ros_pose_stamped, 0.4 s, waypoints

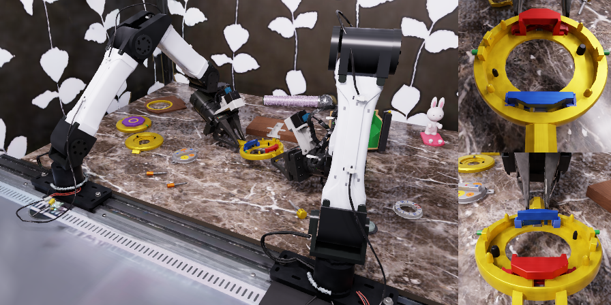R 292 -96 51, 33 90 -30, 94 -35 -1, 52. L 350 55 33, -29 -85 -43, -95 32 0, 21. Camera -500 -400 527, 76 44 -48, 49 -87 -1
right_pose: {position: {x: 0.2923, y: -0.0961, z: 0.0513}, orientation: {x: -0.663, y: -0.459, z: -0.483, w: 0.341}}
right_gripper: {position: 0.0522}
left_pose: {position: {x: 0.3497, y: 0.0547, z: 0.0326}, orientation: {x: 0.492, y: -0.687, z: 0.310, w: 0.435}}
left_gripper: {position: 0.0208}

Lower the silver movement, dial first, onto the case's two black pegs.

right_pose: {position: {x: 0.2981, y: -0.0903, z: 0.0513}, orientation: {x: -0.657, y: -0.462, z: -0.489, w: 0.340}}
right_gripper: {position: 0.0525}
left_pose: {position: {x: 0.3497, y: 0.0547, z: 0.0327}, orientation: {x: 0.492, y: -0.687, z: 0.311, w: 0.436}}
left_gripper: {position: 0.0069}
